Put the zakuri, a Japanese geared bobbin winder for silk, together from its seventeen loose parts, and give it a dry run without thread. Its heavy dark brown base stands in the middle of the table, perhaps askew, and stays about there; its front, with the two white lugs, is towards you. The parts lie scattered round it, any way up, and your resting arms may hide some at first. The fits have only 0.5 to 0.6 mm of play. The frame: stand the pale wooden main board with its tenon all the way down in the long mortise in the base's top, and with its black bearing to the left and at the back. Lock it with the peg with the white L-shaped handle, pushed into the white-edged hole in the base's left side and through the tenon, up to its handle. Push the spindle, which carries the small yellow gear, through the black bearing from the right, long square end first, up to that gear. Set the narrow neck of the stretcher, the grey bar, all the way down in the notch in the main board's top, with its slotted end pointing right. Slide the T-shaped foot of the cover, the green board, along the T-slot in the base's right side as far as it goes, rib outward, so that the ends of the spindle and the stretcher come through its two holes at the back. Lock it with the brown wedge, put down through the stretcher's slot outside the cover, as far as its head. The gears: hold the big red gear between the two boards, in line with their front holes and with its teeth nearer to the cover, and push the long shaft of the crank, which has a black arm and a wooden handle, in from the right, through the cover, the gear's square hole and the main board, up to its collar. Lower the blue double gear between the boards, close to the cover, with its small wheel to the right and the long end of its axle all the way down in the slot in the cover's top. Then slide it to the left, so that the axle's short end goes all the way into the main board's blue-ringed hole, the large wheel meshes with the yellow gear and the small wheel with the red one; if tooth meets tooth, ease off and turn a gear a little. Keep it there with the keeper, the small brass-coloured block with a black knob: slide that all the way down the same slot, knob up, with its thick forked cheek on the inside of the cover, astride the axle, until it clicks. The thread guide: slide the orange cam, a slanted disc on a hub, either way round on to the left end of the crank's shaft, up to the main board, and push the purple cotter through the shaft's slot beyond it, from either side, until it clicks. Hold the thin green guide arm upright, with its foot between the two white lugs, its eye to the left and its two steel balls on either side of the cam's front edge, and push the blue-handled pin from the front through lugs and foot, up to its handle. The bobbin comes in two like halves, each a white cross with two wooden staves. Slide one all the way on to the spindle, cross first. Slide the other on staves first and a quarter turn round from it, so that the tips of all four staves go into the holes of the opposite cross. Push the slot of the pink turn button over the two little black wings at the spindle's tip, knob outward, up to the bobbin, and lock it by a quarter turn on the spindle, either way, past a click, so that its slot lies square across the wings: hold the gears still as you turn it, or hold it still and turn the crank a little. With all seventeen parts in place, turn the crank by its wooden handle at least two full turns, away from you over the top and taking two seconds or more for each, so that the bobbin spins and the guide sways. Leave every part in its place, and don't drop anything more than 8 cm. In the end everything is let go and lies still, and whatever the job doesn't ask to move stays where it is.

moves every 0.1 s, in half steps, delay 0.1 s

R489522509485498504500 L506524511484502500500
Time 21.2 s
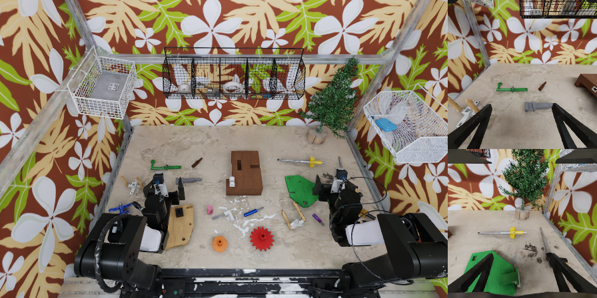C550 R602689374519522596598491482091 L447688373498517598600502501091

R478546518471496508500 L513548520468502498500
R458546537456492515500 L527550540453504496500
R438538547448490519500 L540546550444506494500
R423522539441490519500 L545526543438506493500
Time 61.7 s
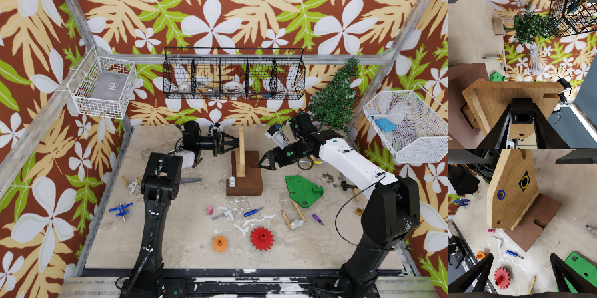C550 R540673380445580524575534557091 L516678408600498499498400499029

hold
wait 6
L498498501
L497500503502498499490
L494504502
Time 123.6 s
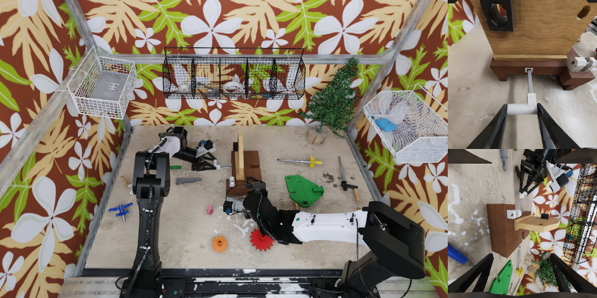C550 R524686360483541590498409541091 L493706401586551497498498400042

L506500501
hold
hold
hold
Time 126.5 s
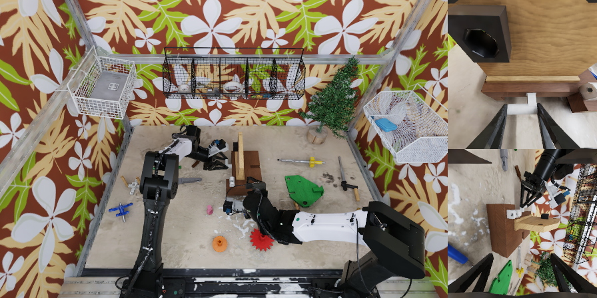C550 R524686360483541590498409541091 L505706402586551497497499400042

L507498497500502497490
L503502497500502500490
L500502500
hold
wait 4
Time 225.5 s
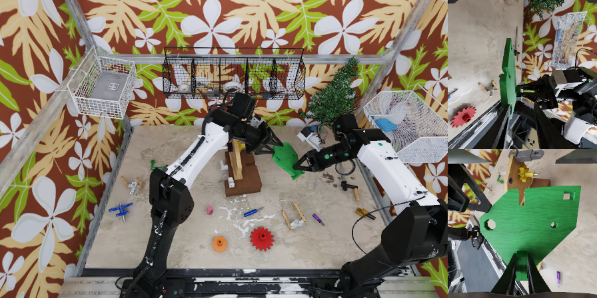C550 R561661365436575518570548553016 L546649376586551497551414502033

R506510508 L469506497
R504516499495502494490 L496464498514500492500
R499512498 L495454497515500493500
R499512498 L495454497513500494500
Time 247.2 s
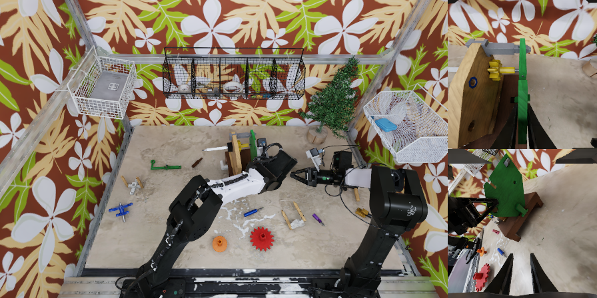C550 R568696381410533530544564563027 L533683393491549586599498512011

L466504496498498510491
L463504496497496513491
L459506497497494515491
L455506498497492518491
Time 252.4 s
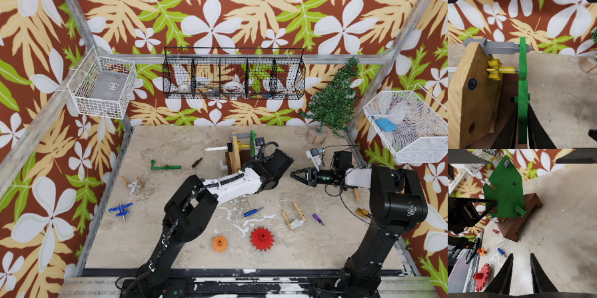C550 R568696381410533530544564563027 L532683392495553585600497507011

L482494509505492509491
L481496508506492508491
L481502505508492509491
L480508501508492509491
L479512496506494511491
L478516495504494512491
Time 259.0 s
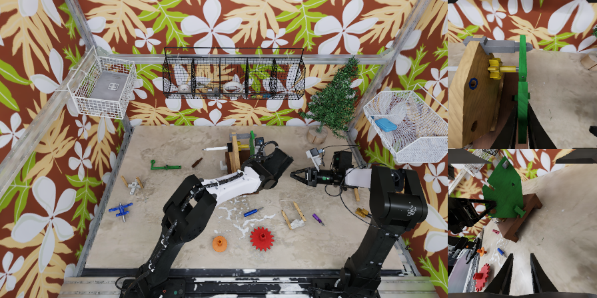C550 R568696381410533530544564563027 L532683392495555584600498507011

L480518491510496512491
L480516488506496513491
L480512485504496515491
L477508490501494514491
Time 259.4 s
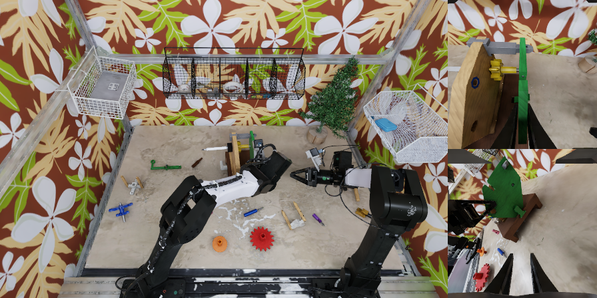C550 R568696381410533530544564563027 L531683392497550586600496506011

L475502494501492514491
L474496503500492513491
L475492507497490513491
L476492512496492511491
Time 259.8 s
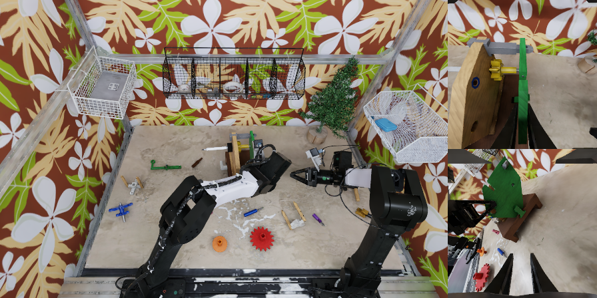C550 R568696381410533530544564563027 L531683392497550586600496506011

L477494513493492511491
L476502514490492510491
L476508514488492510491
L476512512488494510491
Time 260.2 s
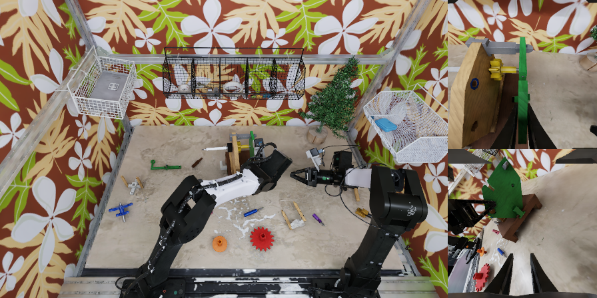C550 R568696381410533530544564563027 L531683391496553584600498506011

L475516507488494510491
L475512504491494508491
L478510502493496508491
L477504503499494508491
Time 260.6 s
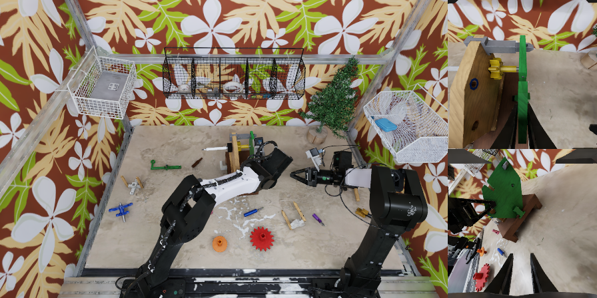C550 R568696381410533530544564563027 L531683391496556583600498506011

L477498503503494507491
L475494504509492508491
L471492505512492508491
L471496505515492509491
L475498507515492509491
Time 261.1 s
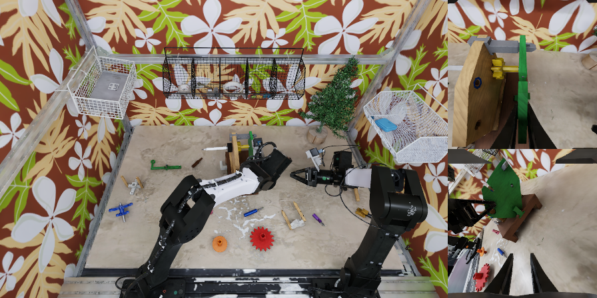C550 R568696381410533530544564563027 L530683391495554584600499507011

L481504505513494507491
L478508502510494510491
L477510500508494509491
L477512500503494510491
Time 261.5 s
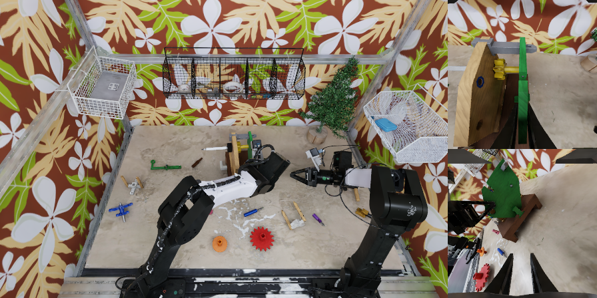C550 R568696381410533530544564563027 L529683391496551586600498506011

L478514498499494511491
L477508503495494509491
L477504506492494509491
L477502506492494509491
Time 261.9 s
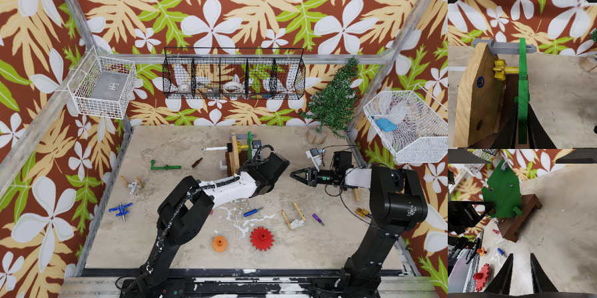C550 R568696381410533530544564563027 L529683391496550586600498506011

L477502506495494509491
L478502505498494510491
L477502503498494510491
L500500500500500500491
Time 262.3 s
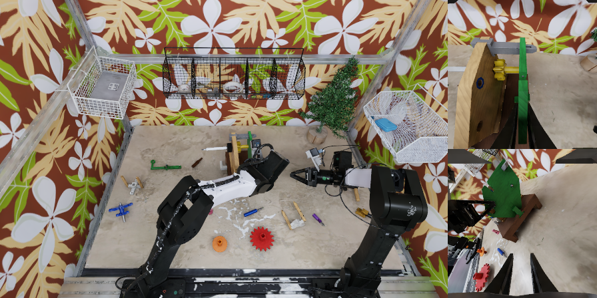C550 R568696381410533530544564563027 L529683391496552585600498506011

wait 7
L499502498498500501522
L497502500498500501522
L500502500500500500517
L508498501
L513498500501504494500
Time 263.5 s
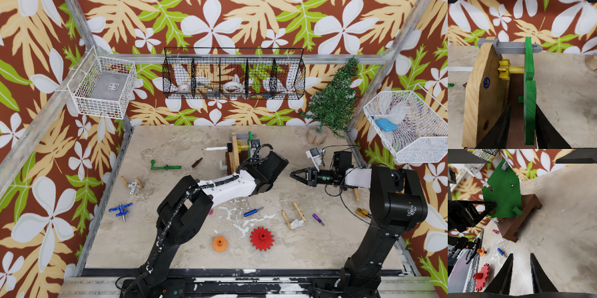C550 R568696381410533530544564563027 L527683391493552585600501508031

L513498500501504494500
L513498500501504494500
L513500500501504494500
L510500500
L509502498
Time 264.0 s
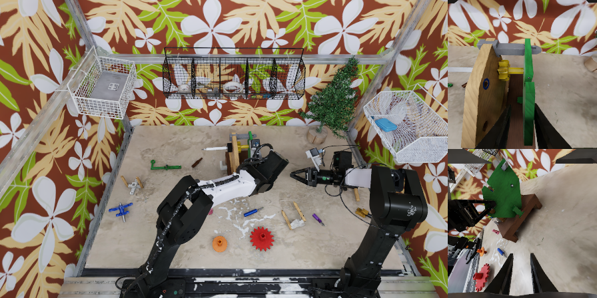C550 R568696381410533530544564563027 L528683391494551586600499507031

L506504498
L503506497
L500506497
L499506498
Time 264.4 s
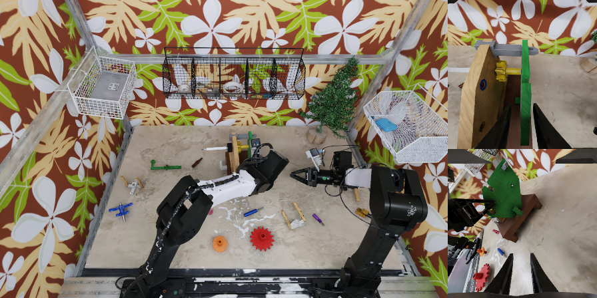C550 R568696381410533530544564563027 L529682391496551586600497506031

L499506498
L499504498
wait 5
L498494481
L497484464500498503500
L497470446
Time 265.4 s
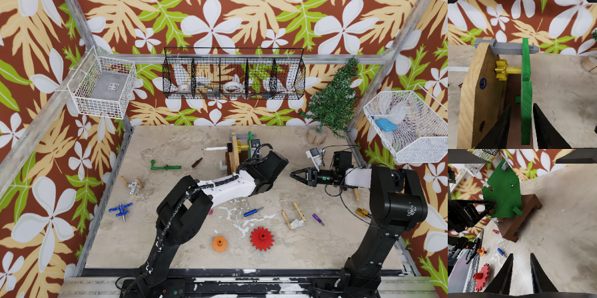C550 R568696381410533530544564563027 L528683390496552585600498506031

L502456432500496503500
L497438448496500511500
L487426472491506520500
L464412532489510527500
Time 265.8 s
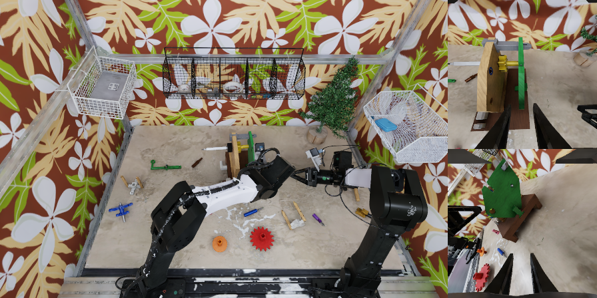C550 R568696381410533530544564563027 L531677381498554584600499503031

L444402574487516531500
L415410602484522534500
L402428607482526538500
L396454594479532540500
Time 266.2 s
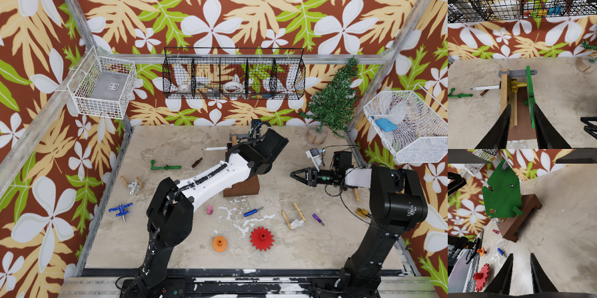C550 R568696381410533530544564563027 L522660394496556583600508499031

L399468582476538540500
L393484571476540537500
L386490563476542534500
L380504548474542531500
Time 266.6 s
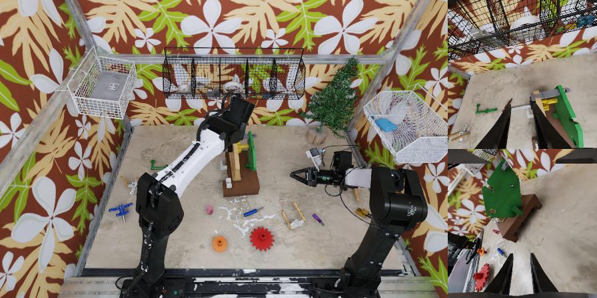C550 R568696381410533530544564563027 L501650408496561579597523487031

L375500536477542526500
L373502515478542520500
L371502496478542515500
L371506468479542506500
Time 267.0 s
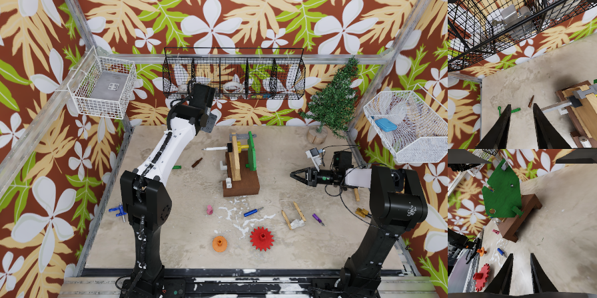C550 R568696381410533530544564563027 L476652415497571571591532472031

L376518448479542499500
L391542428477540490500
L406556422477538485500
L433580413477536475500
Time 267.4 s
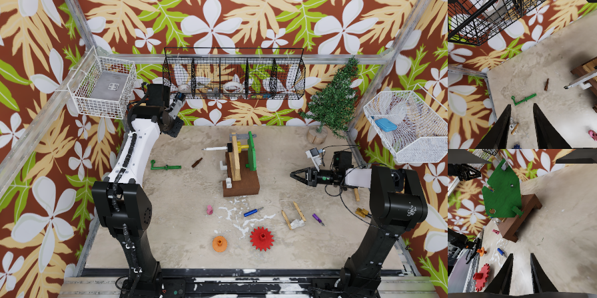C550 R568696381410533530544564563027 L450655407505579562587528458031

L451592411478532466500
L488614438478528464500
L519624469483524463500
L558624520487522472500
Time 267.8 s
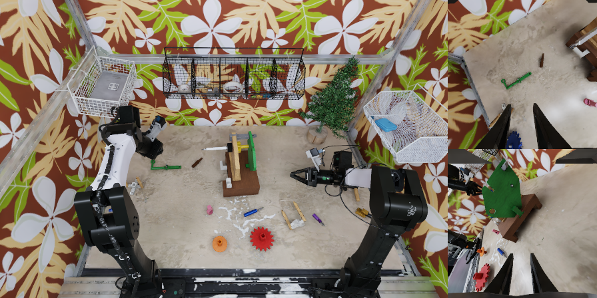C550 R568696381410533530544564563027 L438672392520586547585508449031

L582626557488518479500
L599626585491516489500
L610620592494514492500
L600594589500508497500
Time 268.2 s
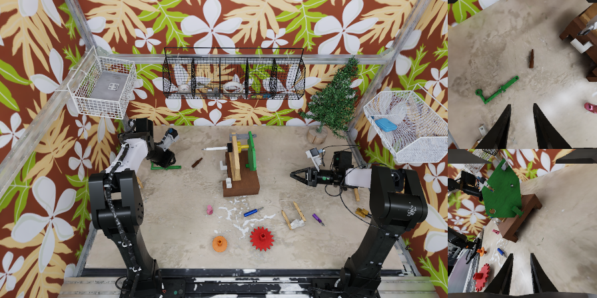C550 R568696381410533530544564563027 L450693396531588536580496440031

L587570589506504501500
L570552574507500502500
L557548562505500503500
L534536542
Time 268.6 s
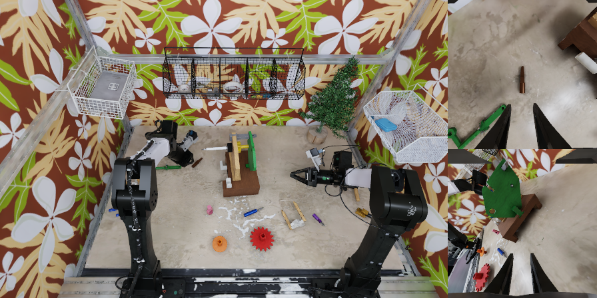C550 R568696381410533530544564563027 L465704406533588534576497435031

L514526527
L504518517
L503514516
L501514514
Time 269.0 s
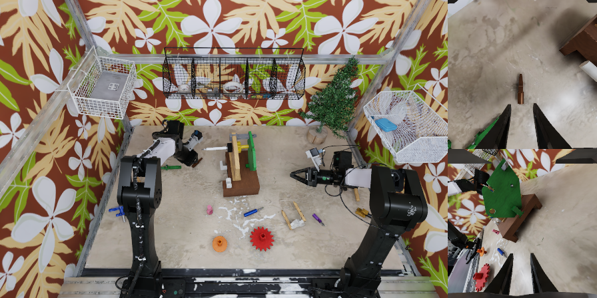C550 R568696381410533530544564563027 L467706408532588535576499435031

L501516514
L502516512
L502514506
L501508502
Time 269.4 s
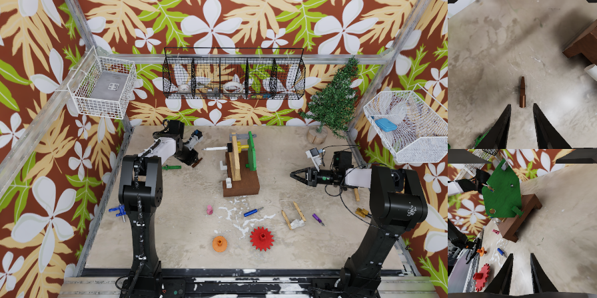C550 R568696381410533530544564563027 L467708410532588536577498436031

hold
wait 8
L506512508
L513526516
L518540519
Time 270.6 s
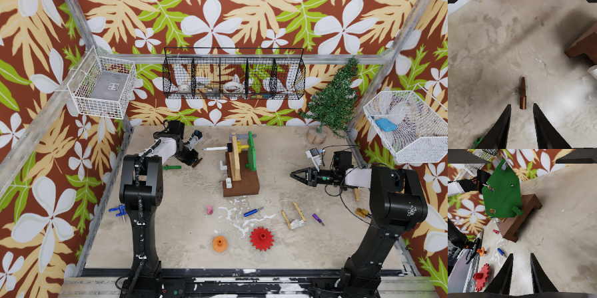C550 R568696381410533530544564563027 L468709411532588536577498436031

L521548519
L520546515
L517538517
L510522515
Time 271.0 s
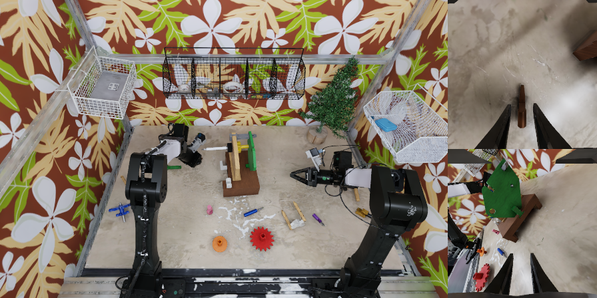C550 R568696381410533530544564563027 L470716413532588534577497436031

L506510511
L503502507
L503498503
hold
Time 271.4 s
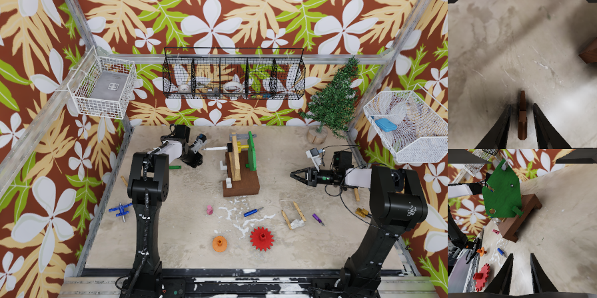C550 R568696381410533530544564563027 L471718414532588535577497436031

hold
L503502500499500498470
L500502500499500498470
L500502500499500498488
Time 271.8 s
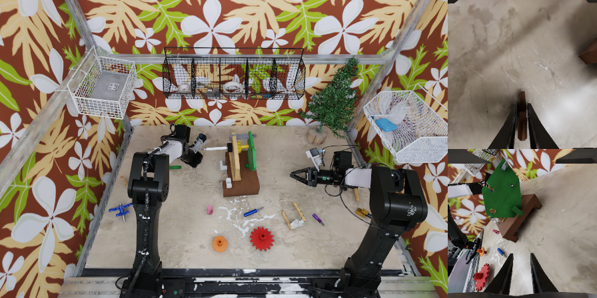C550 R568696381410533530544564563027 L471718415532588536577498436012

L500504497497500500491
L500504497497500500492
L500502497497500500492
hold
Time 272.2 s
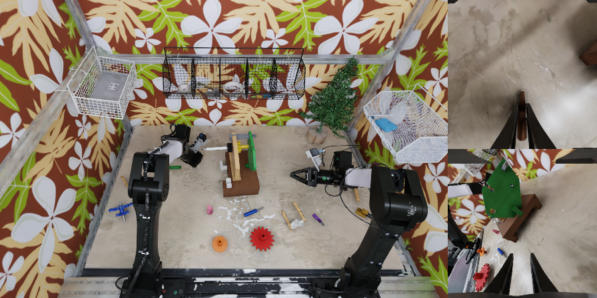C550 R568696381410533530544564563027 L472718415532588536577498436010

L499502496
L499502496
hold
hold
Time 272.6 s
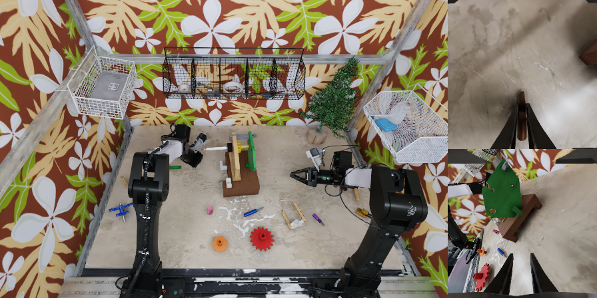C550 R568696381410533530544564563027 L471718415532588535577497436010

R490486500508498491507 L499482496
R480474501513498482507 L499464493497500500492
R451448496536492458500 L490440478492506493492
R421428494558486438500 L481416467489510486492
R403414485576484426500 L456398435481510464492
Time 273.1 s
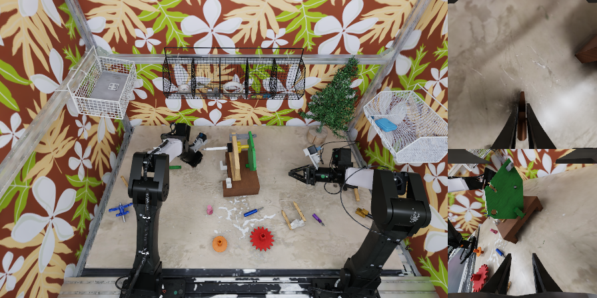C550 R564691381413539531549553569033 L472717413533589530577494436010

R404416482588486421500 L425378414475508443492
R420418480597494422500 L431342424480500434492
R430422477601498424500 L459316443486494429492
R440410474607506432500 L520300461490492433492
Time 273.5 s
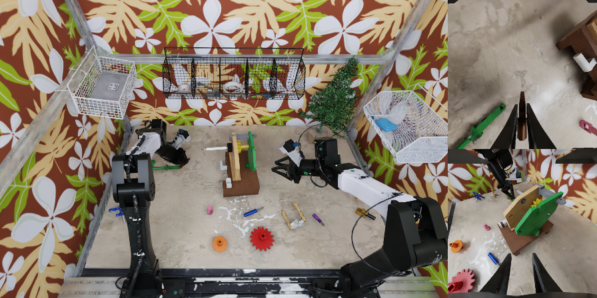C550 R544673375424550542548499588033 L457704405551583521575468442010

R447392476613512440500 L563292467490492436492
R459376471617522454500 L596302463480486439492
R466360471620528465500 L610314461471482441492
R476352463617538483500 L628332451459480446492
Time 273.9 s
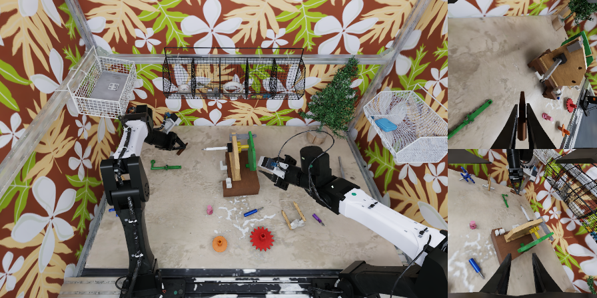C550 R531657364434539564537442573033 L463678405570568522568446450010

R482340458615546500500 L637344446451480449492
R478378495586540508500 L640356438444478453492
R475412533558534512500 L641364433439478456492
R483442565534528511500 L640372426435480460492
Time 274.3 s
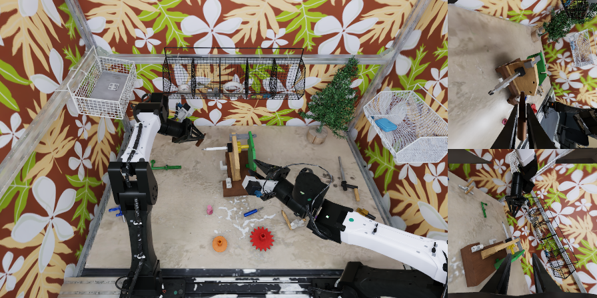C550 R521642355440507579537414535033 L484661400581556515558424471010

R484456567522522508500 L638378422433482464492
R494448543516514510500 L627390421436486469492
R503446526514512512500 L614400421442488475492
R506458513513508510500 L585412434455490480492
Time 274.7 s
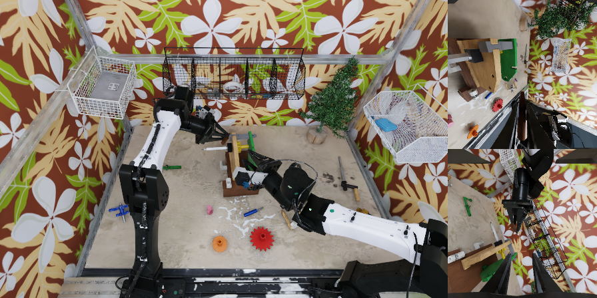C550 R518640363446501584539412526033 L507650390587548503548412505010

R506468511509508508500 L563420444466492484492
R506474511508508507500 L534432462483494485492
R506476511508508507500 L514442476496496488492
R503478510507506505500 L502448483504498489492
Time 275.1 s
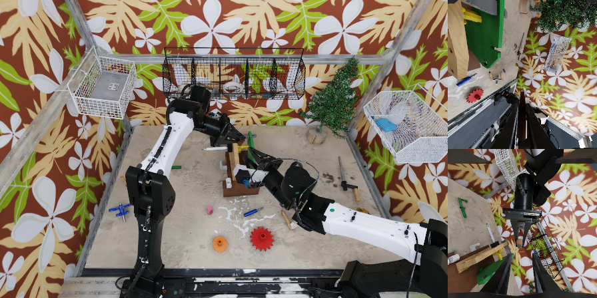C550 R518638363447498585541412523033 L518645383589545497544414524010

R502484506505504503500 L497452484508500491492
R501492504 L497456484508502491492
L499458483509502492492
L499464486508502494492
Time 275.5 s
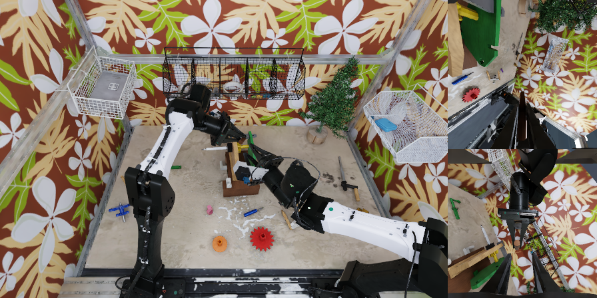C550 R518635364449494586543412520033 L518643382590543498543413526010

L498476491506502495492
L500494497
L500508503
L500512503
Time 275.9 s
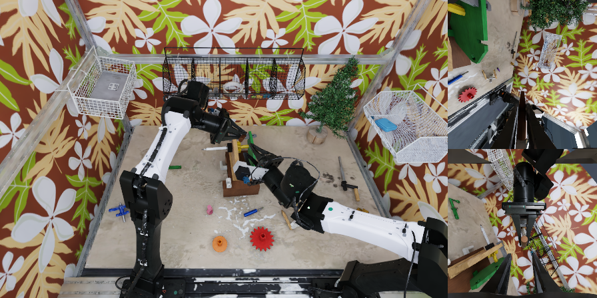C550 R519635365449494586543412519033 L518637380591541499540411522010

L498508504
L498506504
L500504503
L500504503
L500504503
L500504503
L500504503
L500504503
L500504503
L500504503
L500504503
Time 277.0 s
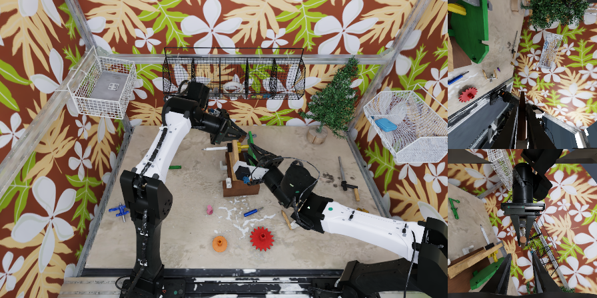C550 R519635365449494586543412519033 L518638380591541498540411522010

L500504503
L500504503
L500504503
L500504503
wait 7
R497500505
R494500512497502500500
R492498519
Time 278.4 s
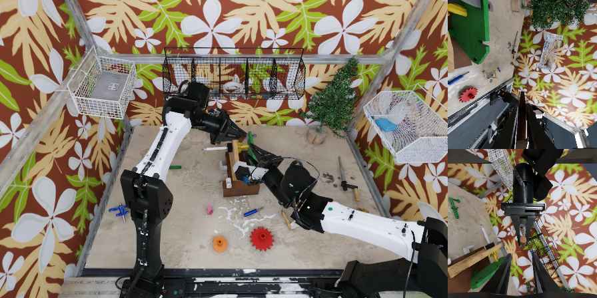C550 R518636365449495586543412520033 L518638381591541498540411522010

R492494519497502500500
R492492519
R491492518497502500500
R488494517
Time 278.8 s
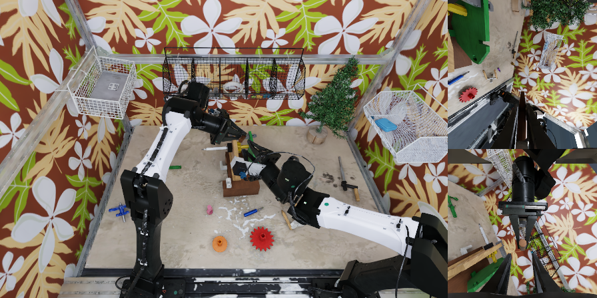C550 R517636368451496587542411520033 L518638381591541498540411522010

R488496517
R489498519
R489498519
R488496517
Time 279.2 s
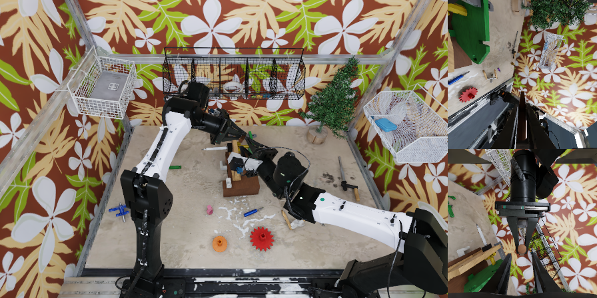C550 R516636372452497588542411520033 L518638381591541498540411522010

R485496517
R489494509
R493494503
R496494498
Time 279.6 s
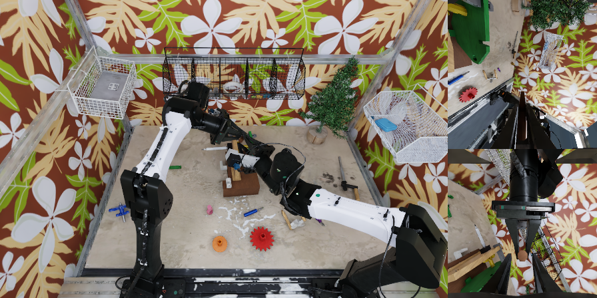C550 R514636374452498588541411520033 L518638381591541498540411522010

R496492498
R496494498
R496494498
R497496500
hold
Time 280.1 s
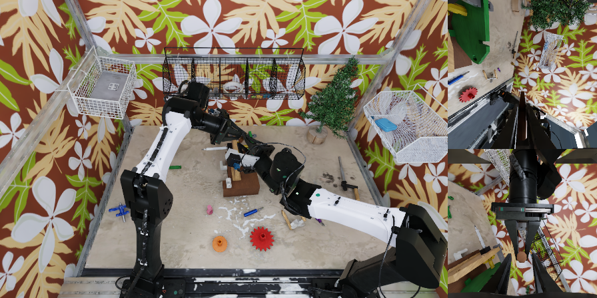C550 R514635374451497587542411520033 L518638381591541498540411522010

R499498498501500502467
R500500500500500500467
R500500500500500500486
R500500500500500500488
